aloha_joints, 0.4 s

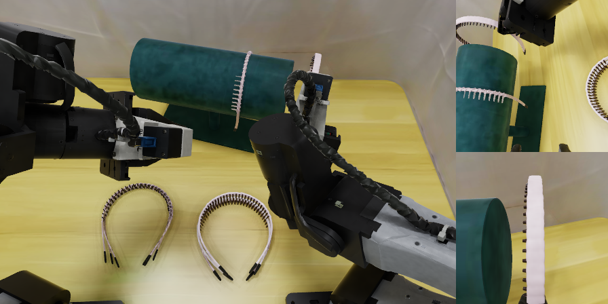R joints 44 52 22 0 58 25, 273 -165 184, 92 -29 -26, -29 -96 1, 6. L joints -24 52 48 -37 36 73, 200 32 232, 31 -78 -54, -79 10 -60, 25. Camera -58 -21 592, 54 -4 -84, -4 -100 2
[-0.427, 0.912, 0.833, -0.652, 0.622, 1.277, 0.27, 0.764, 0.903, 0.390, 0.005, 1.005, 0.429, 0.06]

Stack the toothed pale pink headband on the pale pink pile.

[-0.428, 0.922, 0.813, -0.621, 0.616, 1.277, 0.28, 0.565, 0.550, 0.484, -0.425, 0.662, 0.330, 0.00]
